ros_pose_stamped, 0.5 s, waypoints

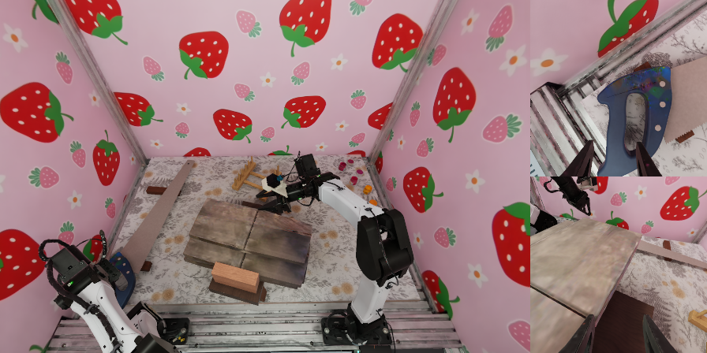R 332 -17 225, -10 94 -34, 98 14 11, 46. L 114 466 125, 29 44 -85, 81 -59 -3, 39. Camera -122 -29 871, 66 0 -75, 0 -100 0
right_pose: {position: {x: 0.3320, y: -0.0168, z: 0.2246}, orientation: {x: -0.512, y: -0.637, z: -0.410, w: 0.406}}
right_gripper: {position: 0.0459}
left_pose: {position: {x: 0.1137, y: 0.4662, z: 0.1251}, orientation: {x: -0.858, y: -0.434, z: -0.239, w: 0.137}}
left_gripper: {position: 0.0387}

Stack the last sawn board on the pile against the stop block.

right_pose: {position: {x: 0.2542, y: 0.0039, z: 0.2155}, orientation: {x: -0.523, y: -0.627, z: -0.371, w: 0.443}}
right_gripper: {position: 0.0463}
left_pose: {position: {x: 0.1135, y: 0.4660, z: 0.1251}, orientation: {x: -0.858, y: -0.434, z: -0.238, w: 0.136}}
left_gripper: {position: 0.0391}
